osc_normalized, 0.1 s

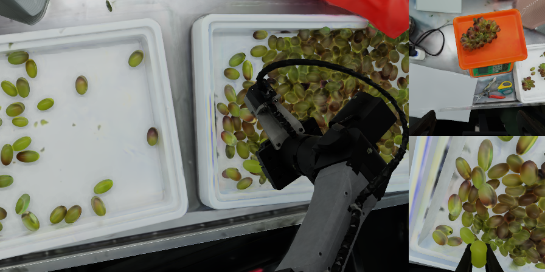R 313 -563 77, 3 -4 -100, 48 -88 5, 16. L 275 254 385, 47 -1 -88, 0 -100 2, 93. Camera 377 -51 1054, -4 -38 -92, -4 -92 39

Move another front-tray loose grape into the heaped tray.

[-0.003, 0.002, 0.000, 0.005, 0.001, -0.002, 0.39, 0.000, 0.000, 0.000, 0.000, 0.000, 0.000, -1.00]
